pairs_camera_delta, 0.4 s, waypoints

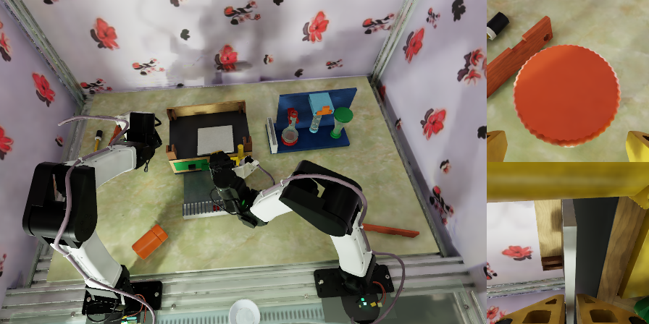R -81 -20 873, -33 -70 63, 8 64 76, 5. L -340 -69 936, -42 -21 89, 83 -48 28, 73. Camera 841, -2 -52 -85

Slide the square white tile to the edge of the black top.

R: position x=+2 y=+13 z=-8 rotation rx=+0.2 ry=-0.3 rz=+0.2 grip=-5 | L: position x=+0 y=+0 z=+0 rotation rx=+0.1 ry=-0.1 rz=+0.0 grip=+1
